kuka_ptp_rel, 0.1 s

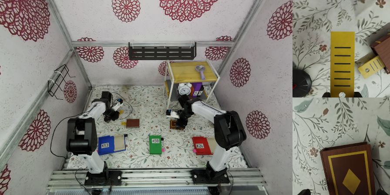R joints 17 105 71 -51 -13 -54, 324 -168 58, 3 22 -97, 95 -31 -4, 78. L joints 0 101 69 -45 10 32, 366 275 84, 25 -17 -95, -56 -83 0, 23. Camera -122 64 880, 64 -1 -77, -2 -100 0

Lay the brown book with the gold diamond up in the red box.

R: PTP_REL {A1 0.05, A2 0.79, A3 -0.05, A4 0.75, A5 -0.09, A6 -0.13}
R: GRIP(84.0)
L: PTP_REL {A1 2.67, A2 0.29, A3 0.56, A4 0.37, A5 -0.33, A6 -1.35}
L: GRIP(11.7)
